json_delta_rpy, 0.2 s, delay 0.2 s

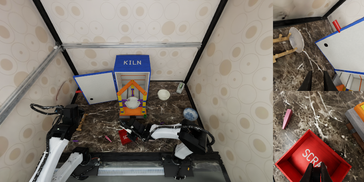R 163 23 66, 28 54 -79, 89 -46 0, 12. L 242 346 234, 75 29 -59, 65 -47 60, 21. Camera -145 -36 907, 64 0 -77, -1 -100 0

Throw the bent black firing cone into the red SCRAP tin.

{"right": {"position": {"x": 0.0, "y": -0.2, "z": -3.8}, "rotation": {"roll": -0.2, "pitch": 0.0, "yaw": -0.1}, "grip": 0.07}, "left": {"grip": 0.23}}
